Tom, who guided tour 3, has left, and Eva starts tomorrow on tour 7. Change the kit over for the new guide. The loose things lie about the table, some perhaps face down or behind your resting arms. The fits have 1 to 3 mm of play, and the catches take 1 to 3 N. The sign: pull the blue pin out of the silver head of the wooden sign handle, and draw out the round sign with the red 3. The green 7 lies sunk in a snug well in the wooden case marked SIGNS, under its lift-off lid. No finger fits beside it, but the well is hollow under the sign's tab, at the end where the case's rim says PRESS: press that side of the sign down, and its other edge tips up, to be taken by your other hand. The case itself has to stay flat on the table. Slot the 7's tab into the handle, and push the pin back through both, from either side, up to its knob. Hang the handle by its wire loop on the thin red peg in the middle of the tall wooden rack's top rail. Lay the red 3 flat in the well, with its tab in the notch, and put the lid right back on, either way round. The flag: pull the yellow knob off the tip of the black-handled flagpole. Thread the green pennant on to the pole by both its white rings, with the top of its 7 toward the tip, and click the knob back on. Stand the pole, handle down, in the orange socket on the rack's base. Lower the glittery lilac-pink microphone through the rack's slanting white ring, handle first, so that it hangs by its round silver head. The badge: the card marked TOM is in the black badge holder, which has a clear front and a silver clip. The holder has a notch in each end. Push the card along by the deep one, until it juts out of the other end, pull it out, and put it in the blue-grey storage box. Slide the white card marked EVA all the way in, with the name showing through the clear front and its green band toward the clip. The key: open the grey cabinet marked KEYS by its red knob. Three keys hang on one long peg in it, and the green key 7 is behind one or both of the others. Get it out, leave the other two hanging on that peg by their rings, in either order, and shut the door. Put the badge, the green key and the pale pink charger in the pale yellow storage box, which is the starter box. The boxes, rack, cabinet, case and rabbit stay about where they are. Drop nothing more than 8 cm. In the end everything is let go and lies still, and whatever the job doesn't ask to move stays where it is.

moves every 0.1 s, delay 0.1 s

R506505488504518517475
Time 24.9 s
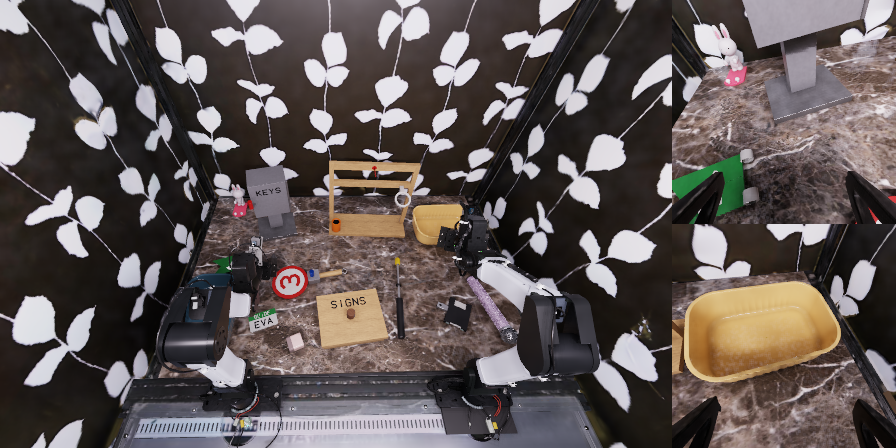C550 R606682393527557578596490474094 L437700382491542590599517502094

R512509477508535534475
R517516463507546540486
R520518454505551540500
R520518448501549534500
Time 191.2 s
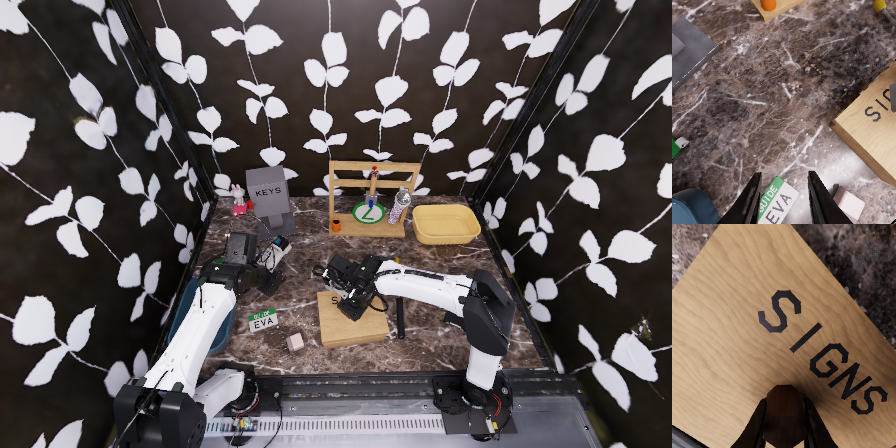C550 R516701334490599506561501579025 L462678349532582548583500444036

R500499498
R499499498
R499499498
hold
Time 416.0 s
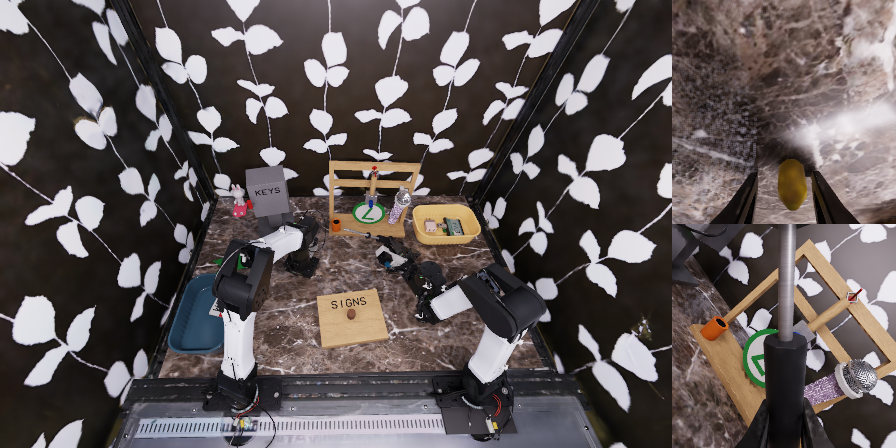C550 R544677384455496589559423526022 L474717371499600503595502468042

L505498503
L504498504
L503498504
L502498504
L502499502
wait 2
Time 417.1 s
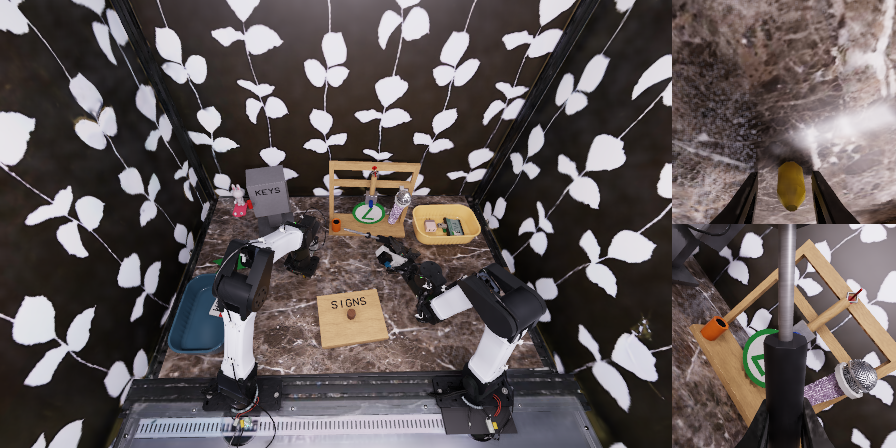C550 R544677384455496589559423526022 L475717372500600504595502468042

L501480499500500500540
L500471496499500500527
L498465492498500501507
L494460484496501502500
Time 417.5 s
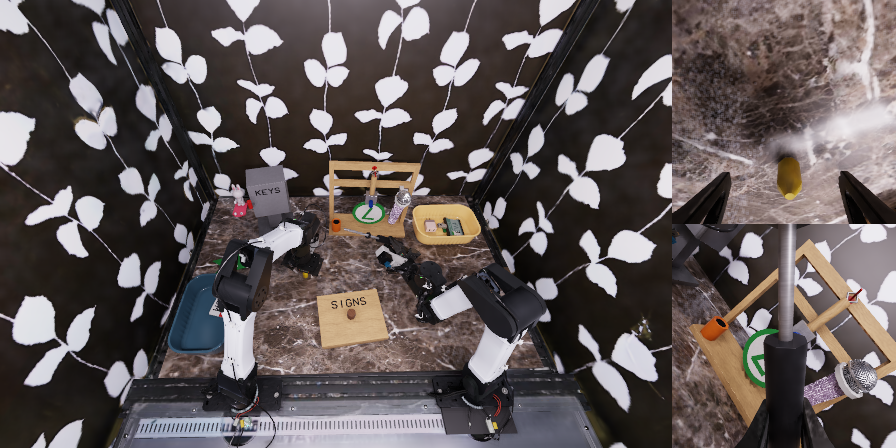C550 R544677384455496589559423526022 L475713373500600504595501468087

L491455479494501502500
L476441469490511502500
L461430461487521502500
L451424465489534500500
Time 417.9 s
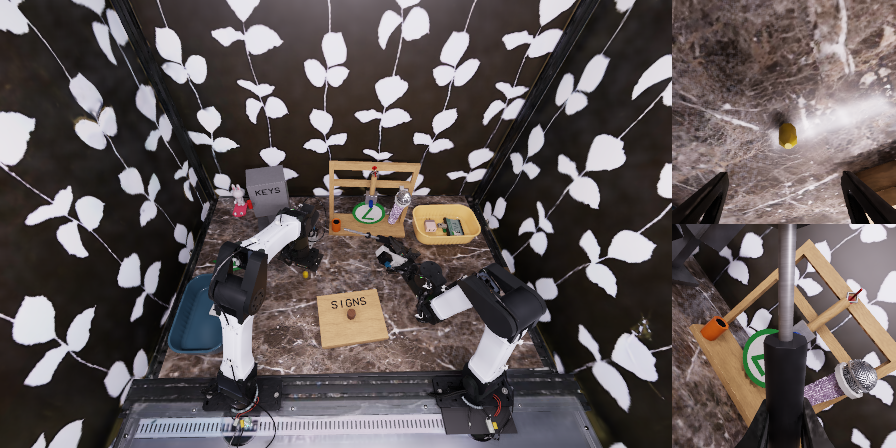C550 R544677384455496589559423526022 L472699369499600498592500461087

L446422473493543498500
L445435492500547496500
L445448507506549496500
L438472516507547497500
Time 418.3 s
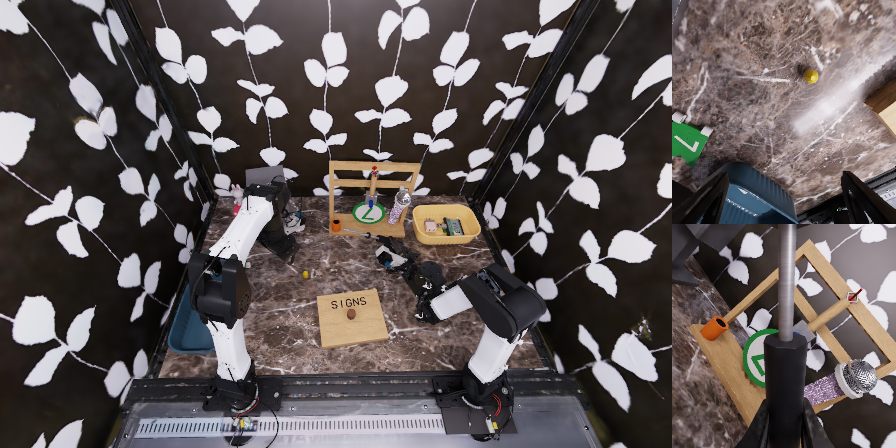C550 R544677384455496589559423526022 L454678370501600501572499431087

L433489521507545498500
L436515522504538499500
L442535524501532499500
L454552522499527498500
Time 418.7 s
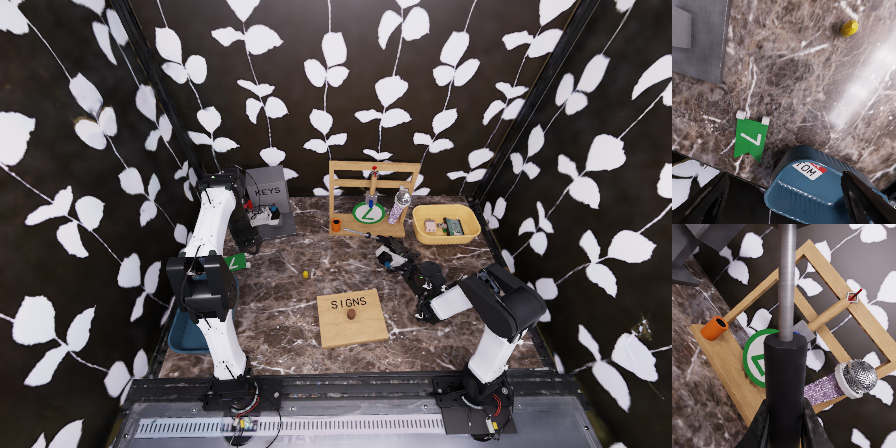C550 R544677384455496589559423526022 L430678377503600506546504411087

L461561521498525497500
L463567526501520497500
L461570533505516498500
L475548521503507497500
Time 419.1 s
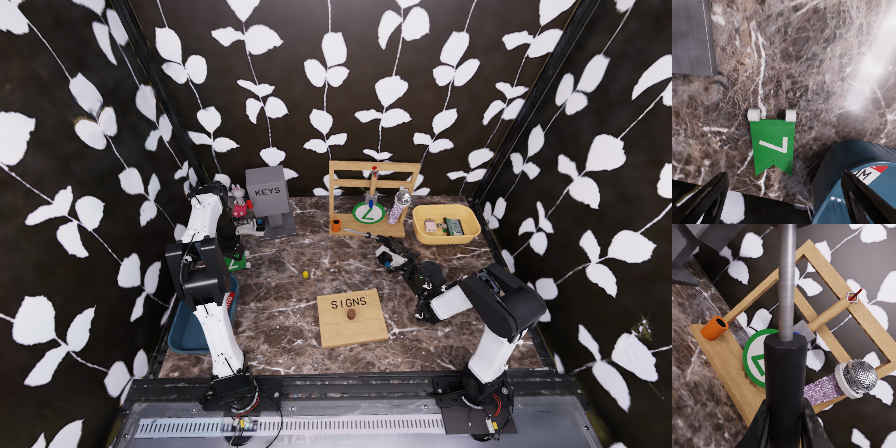C550 R544677384455496589559423526022 L416699385506600503529501404087

L490525506500499497500
L502505497499498497500
L506498495499498497500
L506498495499499497500
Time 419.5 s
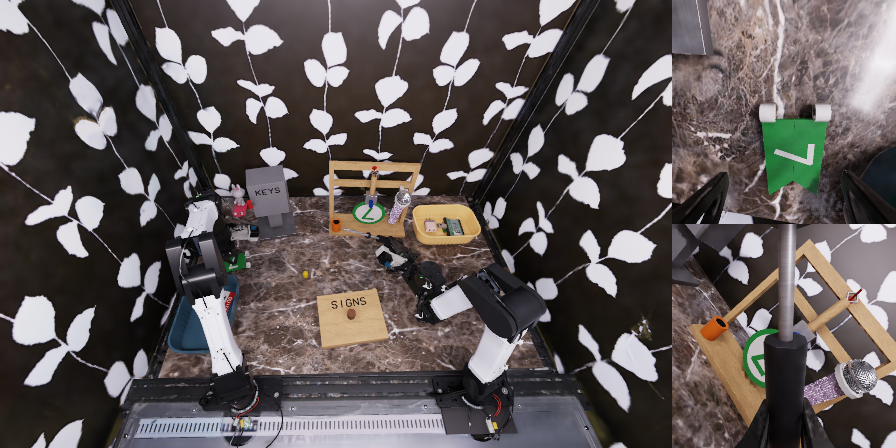C550 R544677384455496589559423526022 L412706387506600504529502404087

L506498495499499497500
L505498495499499497500
L505498495
L505498495
L504499495
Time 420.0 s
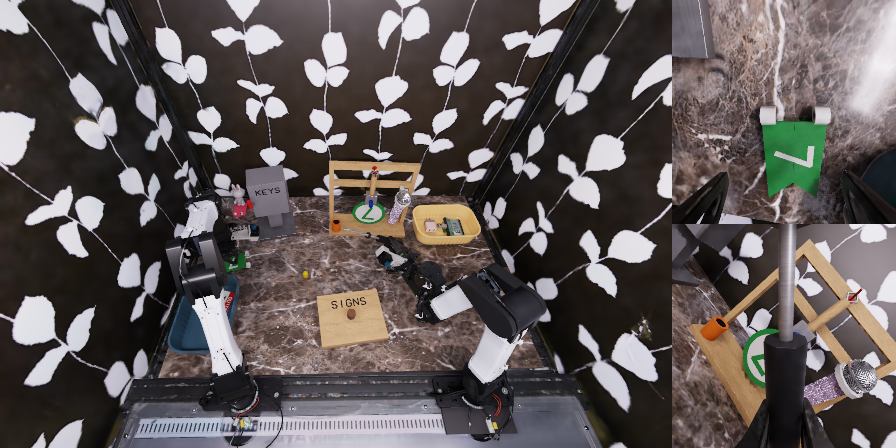C550 R544677384455496589559423526022 L412706387508600504530501405087

L503498495
L501497496
L500496498
L500496499
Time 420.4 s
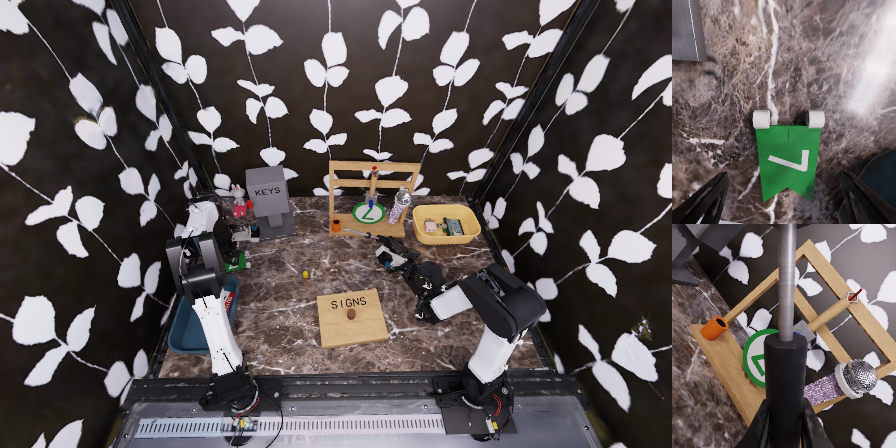C550 R544677384455496589559423526022 L413707386509600502530499405087

L500496500
L500496500
L500498500
hold
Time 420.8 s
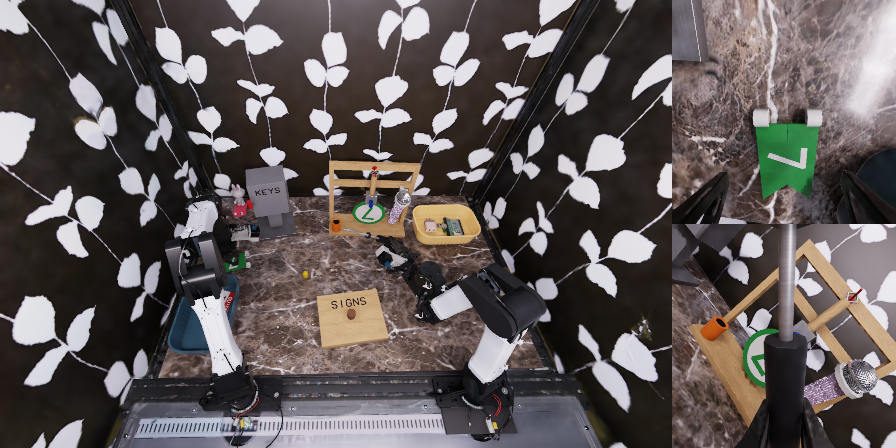C550 R544677384455496589559423526022 L413705386509600503530500405087

hold
hold
L501514501
L502527502501500501500
L501534503
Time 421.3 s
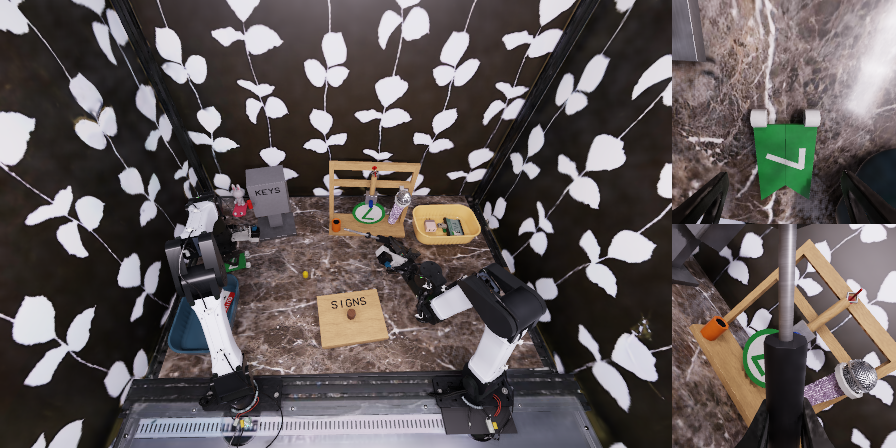C550 R544677384455496589559423526022 L414708384510600501530498405087

L500532508503500502500
L498523511504500502500
L498518510503500502500
L498515507
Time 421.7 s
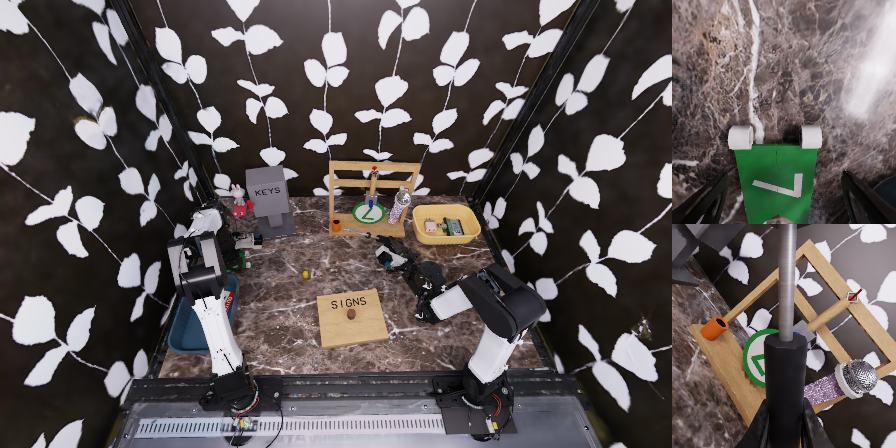C550 R544677384455496589559423526022 L414715384509600502531499405087

L499512505
L499511504
L499511503
L499510503
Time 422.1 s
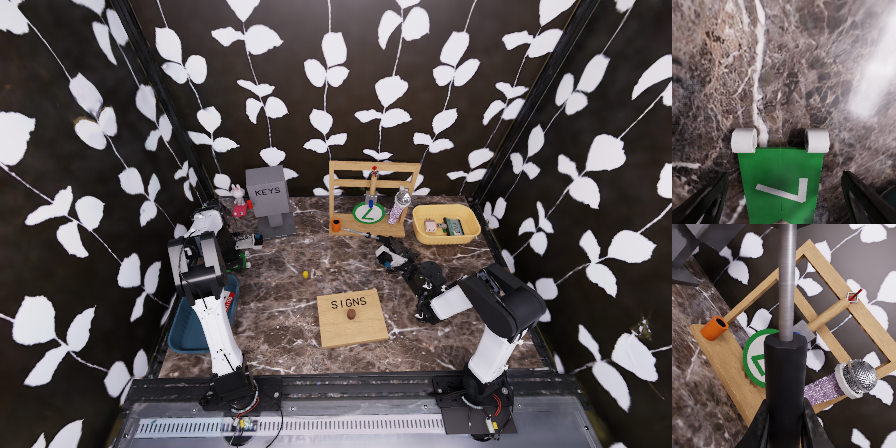C550 R544677384455496589559423526022 L414715384509600503531500405087

L499510503
L499510502
L499510501
L499508499
